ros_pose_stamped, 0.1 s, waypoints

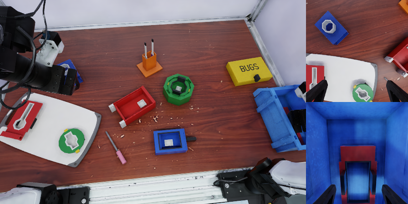R 172 -490 61, 32 0 -95, 3 -100 0, 69. L 309 249 187, 37 -7 -92, -26 -97 -3, 94. Camera 10 11 617, 44 -5 -90, -9 -100 0
right_pose: {position: {x: 0.1722, y: -0.4896, z: 0.0605}, orientation: {x: -0.987, y: -0.013, z: -0.160, w: 0.000}}
right_gripper: {position: 0.0695}
left_pose: {position: {x: 0.3088, y: 0.2489, z: 0.1866}, orientation: {x: 0.972, y: -0.131, z: 0.194, w: 0.012}}
left_gripper: {position: 0.0945}

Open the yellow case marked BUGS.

right_pose: {position: {x: 0.1709, y: -0.4903, z: 0.1299}, orientation: {x: -0.987, y: -0.010, z: -0.160, w: 0.002}}
right_gripper: {position: 0.0688}
left_pose: {position: {x: 0.3095, y: 0.2490, z: 0.1870}, orientation: {x: 0.971, y: -0.134, z: 0.195, w: 0.014}}
left_gripper: {position: 0.0956}
